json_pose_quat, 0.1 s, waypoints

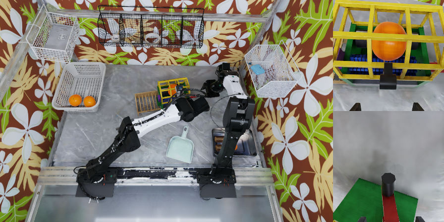R 465 -269 95, 24 42 -88, -91 -22 -35, 45. L 347 -109 179, 77 14 -62, 20 -98 2, 48. Camera -161 -26 981, 49 -2 -87, 0 -100 2
{"right": {"position": [0.465, -0.269, 0.095], "rotation": [0.248, -0.782, 0.572, 0.029], "gripper": 0.045}, "left": {"position": [0.347, -0.109, 0.179], "rotation": [0.033, -0.894, -0.096, -0.436], "gripper": 0.048}}

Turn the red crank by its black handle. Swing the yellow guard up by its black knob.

{"right": {"position": [0.468, -0.273, 0.093], "rotation": [0.247, -0.777, 0.578, 0.031], "gripper": 0.046}, "left": {"position": [0.346, -0.112, 0.166], "rotation": [0.045, -0.897, -0.085, -0.432], "gripper": 0.047}}
